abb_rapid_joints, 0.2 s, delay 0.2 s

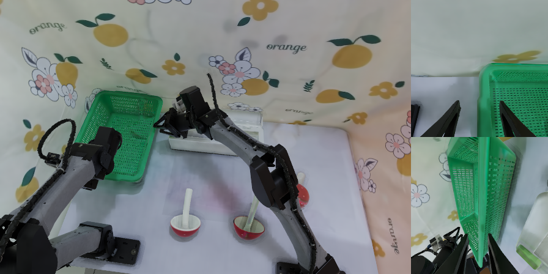R joints 44 145 126 -21 -38 62, 389 216 125, 0 86 -50, 1 -50 -86, 32. L joints -1 68 42 -59 -43 -91, 188 420 124, 9 67 -73, 99 -1 11, 60. Camera -69 -8 864, 51 7 -86, 14 -99 0
T_ROB_R: MoveAbsJ [44.1,144.8,125.9,-21.0,-38.3,62.0], vmax, fine, tool0;
T_ROB_R: g_MoveTo 31.6;
T_ROB_L: MoveAbsJ [-1.1,67.6,42.3,-58.8,-42.7,-90.7], vmax, fine, tool0;
T_ROB_L: g_MoveTo 60.0;

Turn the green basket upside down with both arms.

T_ROB_R: MoveAbsJ [45.8,149.3,130.9,-21.6,-36.9,64.4], vmax, fine, tool0;
T_ROB_R: g_MoveTo 31.4;
T_ROB_L: MoveAbsJ [-0.9,70.2,38.3,-51.1,-42.6,-90.7], vmax, fine, tool0;
T_ROB_L: g_MoveTo 60.5;
